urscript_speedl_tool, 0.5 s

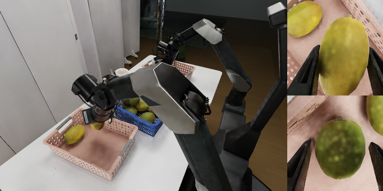R 122 530 898, -31 95 5, -17 -10 98, 68. L -177 438 411, -37 83 42, 87 15 47, 56. Camera 561, 0 62 79, 100 0 0

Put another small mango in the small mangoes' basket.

speedl(in_tool([0.036, -0.026, -0.123, 0.10, 0.04, -0.03]), a=5) # right
rq_move(71) # right
speedl(in_tool([-0.044, 0.003, 0.100, 0.02, 0.03, -0.01]), a=5) # left
rq_move(132) # left
